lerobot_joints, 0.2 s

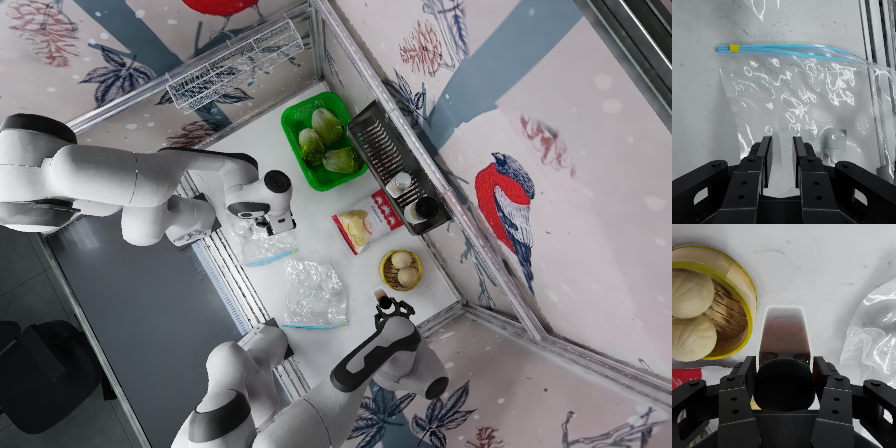R joints 9 0 -26 -134 31 122 11, 477 -364 202, 4 45 -89, -100 5 -2, 42. L joints -34 -12 3 -151 -17 123 36, 275 83 162, -34 -10 -93, -93 19 32, 17. Camera 430 -113 1177, 4 8 -100, 86 -51 0
{"right_j1.pos": 8.6, "right_j2.pos": -0.3, "right_j3.pos": -26.4, "right_j4.pos": -133.5, "right_j5.pos": 31.3, "right_j6.pos": 122.4, "right_j7.pos": 10.6, "right_grip.pos": 49, "left_j1.pos": -33.7, "left_j2.pos": -11.9, "left_j3.pos": 3.0, "left_j4.pos": -151.1, "left_j5.pos": -17.3, "left_j6.pos": 123.3, "left_j7.pos": 36.1, "left_grip.pos": 20}

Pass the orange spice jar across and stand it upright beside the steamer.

{"right_j1.pos": 8.0, "right_j2.pos": 3.0, "right_j3.pos": -26.9, "right_j4.pos": -133.0, "right_j5.pos": 31.3, "right_j6.pos": 125.3, "right_j7.pos": 12.0, "right_grip.pos": 2, "left_j1.pos": -33.4, "left_j2.pos": -14.0, "left_j3.pos": 1.3, "left_j4.pos": -154.7, "left_j5.pos": -12.9, "left_j6.pos": 122.0, "left_j7.pos": 33.0, "left_grip.pos": 19}
